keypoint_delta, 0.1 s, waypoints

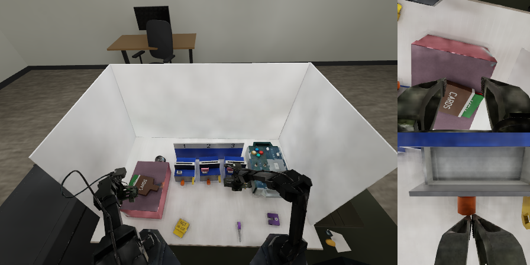R 188 962 448, 1 100 10, 100 0 -7, 0. L -361 783 314, -1 100 9, -99 1 -15, 50. Camera 1010, -2 72 69, 100 3 0

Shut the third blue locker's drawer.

R496505527499501495499501495 L500500500504499503496500500
